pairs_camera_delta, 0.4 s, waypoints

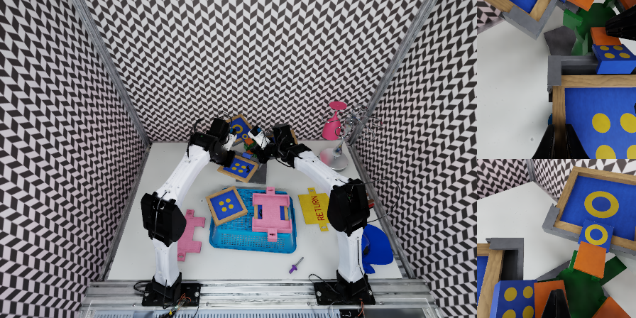R 62 -39 942, -67 -4 74, 58 -65 49, 0. L -49 5 884, 22 22 95, 89 34 -29, 12. Camera 905, -1 -63 -78

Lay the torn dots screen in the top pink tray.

R: position x=-2 y=+8 z=+2 rotation rx=-1.5 ry=-0.2 rz=-1.1 | L: position x=-6 y=+2 z=-5 rotation rx=+0.3 ry=+0.1 rz=-0.1 grip=-12
